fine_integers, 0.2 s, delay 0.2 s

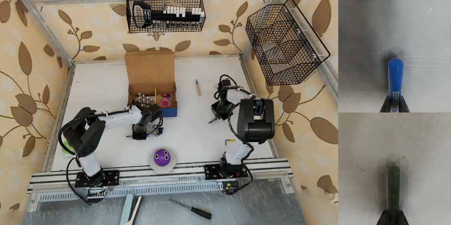R 287 -322 14, 1 0 -100, -87 -49 -1, 11. L 203 119 22, 1 26 -97, -100 1 -1, 11. Camera -141 -33 889, 48 -2 -88, -6 -100 -1
28726,-32219,1434,-27106,15798,-137,1098,20254,11921,2206,-20719,20839,2561,1076

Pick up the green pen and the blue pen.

28617,-32120,1429,-27120,15745,-157,468,20194,11858,1821,-20824,20836,2683,408
